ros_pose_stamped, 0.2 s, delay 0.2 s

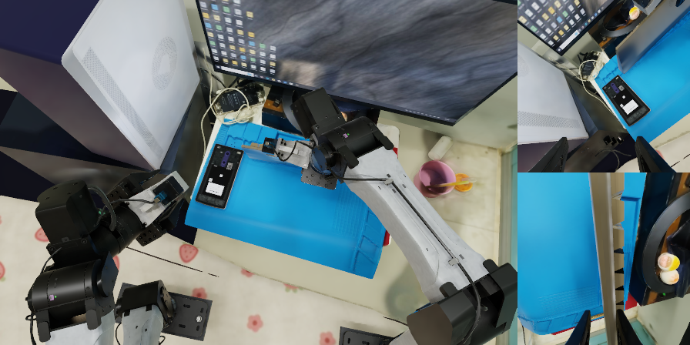R 346 -30 158, 33 1 -94, 94 -9 32, 25. L 208 239 235, 79 -26 -55, -54 -71 -45, 64. Camera 43 39 807, 37 7 -93, 19 -98 0
right_pose: {position: {x: 0.3459, y: -0.0305, z: 0.1580}, orientation: {x: 0.726, y: 0.667, z: 0.127, w: 0.107}}
right_gripper: {position: 0.0251}
left_pose: {position: {x: 0.2085, y: 0.2391, z: 0.2348}, orientation: {x: -0.796, y: 0.377, z: -0.470, w: 0.062}}
left_gripper: {position: 0.0640}

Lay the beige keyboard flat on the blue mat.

right_pose: {position: {x: 0.3228, y: -0.0286, z: 0.1341}, orientation: {x: 0.707, y: 0.653, z: 0.201, w: 0.181}}
right_gripper: {position: 0.0000}
left_pose: {position: {x: 0.2084, y: 0.2392, z: 0.2347}, orientation: {x: -0.796, y: 0.377, z: -0.470, w: 0.062}}
left_gripper: {position: 0.0650}
